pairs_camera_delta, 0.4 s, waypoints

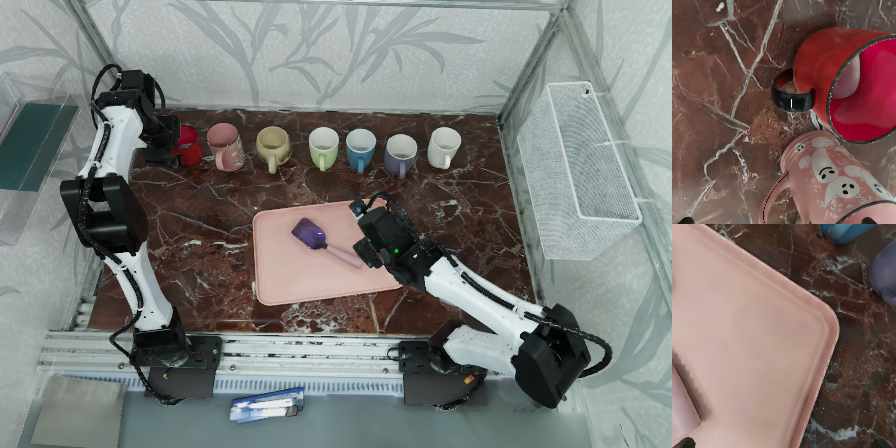R 99 21 941, -10 -26 96, 79 -61 -8, 76. L -406 -184 1022, 3 18 98, 1 -98 18, 74. Camera 989, 2 -46 -89

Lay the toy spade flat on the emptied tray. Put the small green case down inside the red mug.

R: position x=+107 y=-28 z=-19 rotation rx=-3.0 ry=+2.8 rz=+24.4 grip=+1 | L: position x=+27 y=+83 z=-80 rotation rx=+11.6 ry=-0.3 rz=+21.3 grip=+2
